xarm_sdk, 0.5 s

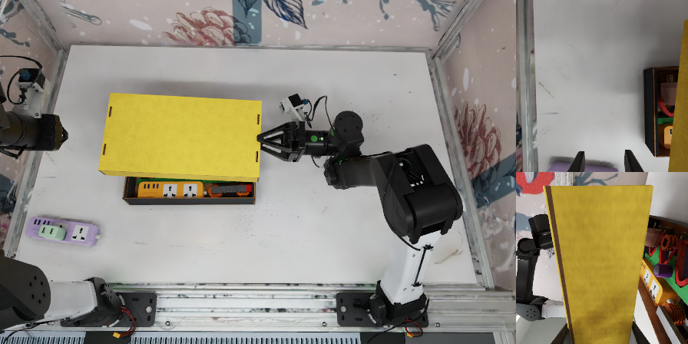R 349 -30 155, 1 100 2, 14 2 -99, 42. L 329 395 211, 41 0 -91, -1 -100 0, 30. Camera -12 -4 847, 38 -2 -92, 0 -100 2
right.set_servo_cartesian([348.5, -29.6, 155.3, -88.6, -7.8, -0.6])
right.set_gripper_position(383)
left.set_servo_cartesian([328.5, 394.9, 210.6, -179.9, -24.1, -0.6])
left.set_gripper_position(273)

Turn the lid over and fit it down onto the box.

right.set_servo_cartesian([350.7, -18.1, 165.4, -96.9, 7.8, -0.6])
right.set_gripper_position(325)
left.set_servo_cartesian([329.4, 394.9, 213.5, -179.7, -24.6, -0.8])
left.set_gripper_position(280)
